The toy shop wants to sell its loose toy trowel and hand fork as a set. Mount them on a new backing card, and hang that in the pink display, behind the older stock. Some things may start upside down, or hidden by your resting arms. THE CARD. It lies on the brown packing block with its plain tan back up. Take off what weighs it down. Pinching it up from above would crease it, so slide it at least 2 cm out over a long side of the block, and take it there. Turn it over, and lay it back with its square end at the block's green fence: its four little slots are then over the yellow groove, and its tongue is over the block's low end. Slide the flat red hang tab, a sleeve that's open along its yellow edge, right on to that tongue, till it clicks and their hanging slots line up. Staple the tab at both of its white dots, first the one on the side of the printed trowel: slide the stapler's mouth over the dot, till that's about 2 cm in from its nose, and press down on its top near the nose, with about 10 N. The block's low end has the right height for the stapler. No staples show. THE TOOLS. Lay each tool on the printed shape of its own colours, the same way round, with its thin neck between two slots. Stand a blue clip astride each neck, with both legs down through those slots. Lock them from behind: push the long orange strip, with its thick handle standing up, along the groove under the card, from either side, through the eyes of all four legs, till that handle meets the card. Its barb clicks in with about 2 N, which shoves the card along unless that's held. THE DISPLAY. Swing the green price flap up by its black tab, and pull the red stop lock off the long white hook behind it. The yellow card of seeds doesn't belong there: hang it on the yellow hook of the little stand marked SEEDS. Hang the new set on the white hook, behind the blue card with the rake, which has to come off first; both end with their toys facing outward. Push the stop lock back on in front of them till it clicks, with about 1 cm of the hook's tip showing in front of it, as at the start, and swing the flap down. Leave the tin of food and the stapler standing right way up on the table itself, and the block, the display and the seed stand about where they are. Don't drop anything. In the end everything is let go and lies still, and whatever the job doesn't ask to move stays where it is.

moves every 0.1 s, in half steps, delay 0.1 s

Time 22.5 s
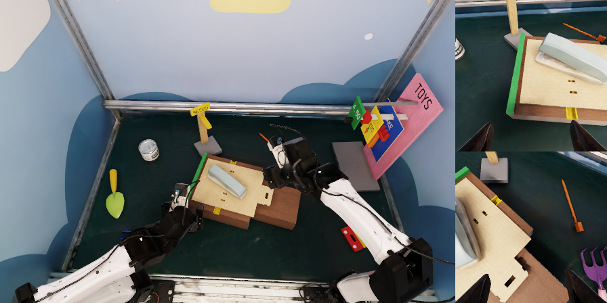C556 R533693364469578554587501550075 L470702336522557579597496475081

R337502479481446487500 L538522452498504508500
R356528473481450487500 L509506482502494502500
R376544468481454485500 L496488498506490498500
R432556472485470489500 L490484507506490498500
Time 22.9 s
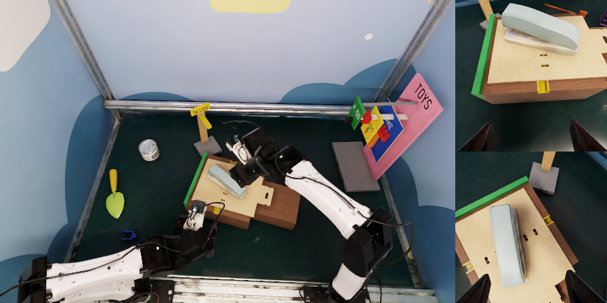C556 R506693363461583539570500571075 L478708327526561575594501467081

R475556479492484492500 L490486507504492498500
R501538484494494496500 L492488504504494500500
R502518492 L492488504504494500500
R496498498 L494488504
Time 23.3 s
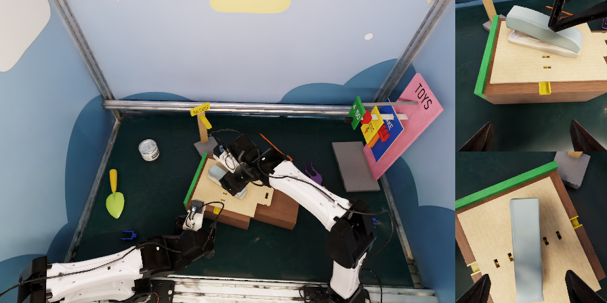C556 R501702360463588531564501577075 L478708327524560576595500469081

R496494498 L498488502
R496496496 L500490502
R498496494 L502494500
R498496494
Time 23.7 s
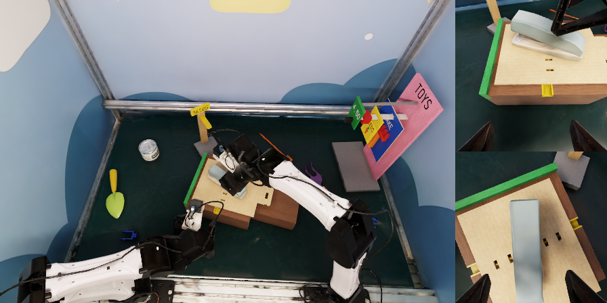C556 R500701361462587531564500577075 L477707327523559577596501471081

R500498496
R500498496
R500498496
R500496498
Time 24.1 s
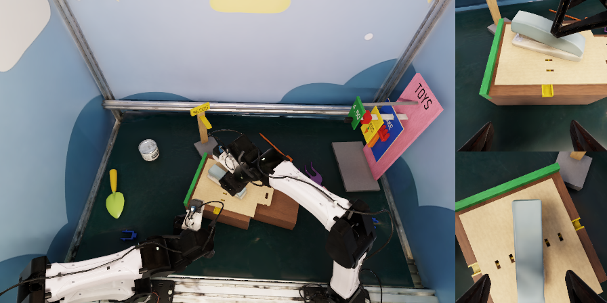C556 R500702360461587530563501578075 L477706327523559578596501471081

R500494500
R502494500
R500494500
R500494500
R500496500
R500496500
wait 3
